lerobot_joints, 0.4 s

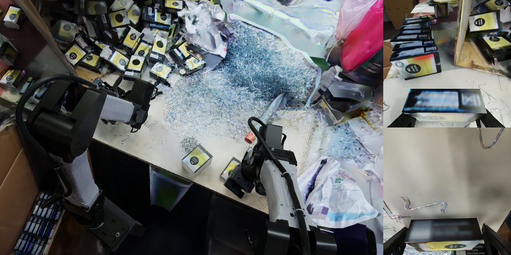R joints 23 115 76 -45 -15 116, 335 -33 15, -2 29 -96, -100 1 2, 91. L joints 14 110 44 -1 -65 -63, 275 459 35, -6 92 -39, 100 6 -2, 68. Camera 89 -42 800, 34 24 -91, 58 -81 0
{"right_j1.pos": 23.5, "right_j2.pos": 115.2, "right_j3.pos": 76.1, "right_j4.pos": -45.4, "right_j5.pos": -15.1, "right_j6.pos": 115.6, "right_grip.pos": 99, "left_j1.pos": 14.2, "left_j2.pos": 110.0, "left_j3.pos": 44.3, "left_j4.pos": -1.4, "left_j5.pos": -64.6, "left_j6.pos": -63.5, "left_grip.pos": 74}

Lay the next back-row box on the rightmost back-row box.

{"right_j1.pos": 23.4, "right_j2.pos": 111.0, "right_j3.pos": 75.9, "right_j4.pos": -45.2, "right_j5.pos": -15.3, "right_j6.pos": 115.6, "right_grip.pos": 100, "left_j1.pos": 13.7, "left_j2.pos": 108.6, "left_j3.pos": 45.4, "left_j4.pos": -5.7, "left_j5.pos": -65.5, "left_j6.pos": -65.2, "left_grip.pos": 69}
